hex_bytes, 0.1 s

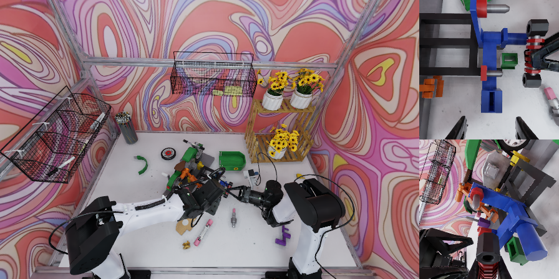R 106 735 403, -93 11 34, 23 91 35, 15. L 24 726 362, 28 79 54, 88 1 -47, 46. Camera 818, 2 72 70, 100 -2 0

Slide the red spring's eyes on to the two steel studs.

81E80381D8087F87ECFFF8008008008008008007C4
